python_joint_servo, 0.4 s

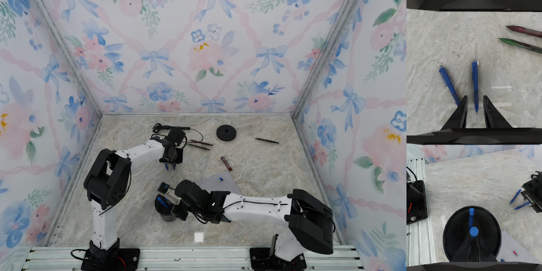R joints 68 89 53 -4 2 -2, 170 93 131, 32 69 -65, 92 -38 5, 9. L joints -29 116 81 -34 -12 -25, 417 109 43, 40 -1 -91, -3 -100 -1, 28. Camera -126 -18 888, 63 -1 -78, -1 -100 1
right.servo_j([1.181, 1.551, 0.920, -0.070, 0.041, -0.037])
right.gripper.move(0.009)
left.servo_j([-0.511, 2.026, 1.420, -0.587, -0.206, -0.436])
left.gripper.move(0.028)

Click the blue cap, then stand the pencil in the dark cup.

right.servo_j([1.183, 1.650, 1.068, -0.222, 0.046, -0.027])
right.gripper.move(0.000)
left.servo_j([-0.513, 2.026, 1.420, -0.593, -0.206, -0.436])
